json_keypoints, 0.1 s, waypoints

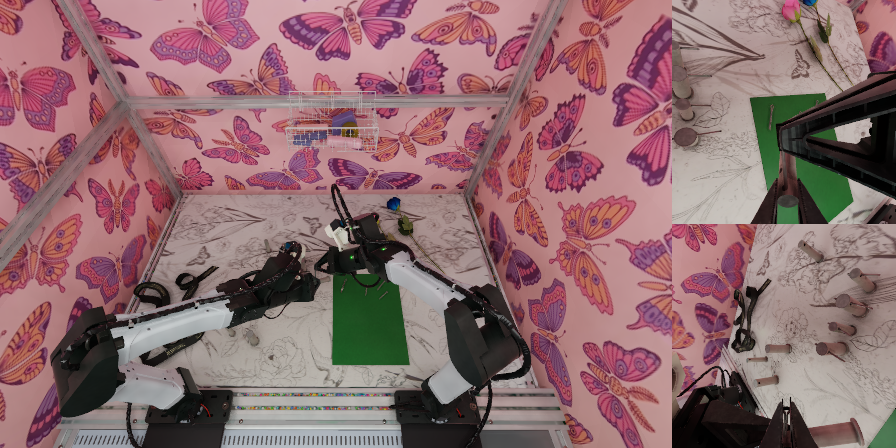R 302 -10 175, 15 81 -56, 32 -58 -75, 5. L 264 -2 157, 53 -54 -65, -22 -83 51, 13. Camera -126 -62 882, 63 1 -78, 0 -100 -1
{"right": {"points": [283.9, -107.1, 242.6, 298.5, -2.6, 184.0, 306.4, -16.9, 165.7]}, "left": {"points": [200.2, 63.2, 235.0, 260.6, -15.8, 165.8, 268.0, 11.9, 148.7]}}

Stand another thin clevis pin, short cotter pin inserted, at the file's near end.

{"right": {"points": [279.4, -107.1, 243.6, 294.5, -4.2, 182.9, 303.3, -15.6, 169.1]}, "left": {"points": [199.1, 63.9, 234.6, 260.2, -9.5, 161.3, 266.5, 7.3, 152.4]}}
